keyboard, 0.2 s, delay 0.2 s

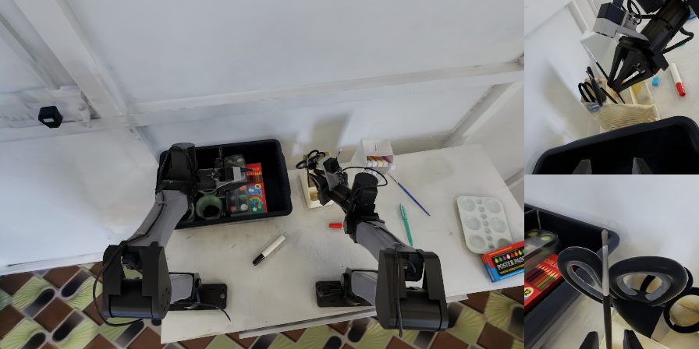R 149 762 423, -58 29 76, 79 -2 61, 19. L -49 686 375, 96 21 19, 10 39 -92, 30. Camera 900, -1 87 49, 100 2 0

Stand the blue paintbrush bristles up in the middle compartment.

R> d21 r1 s10 k2 e1 l2 L> x1
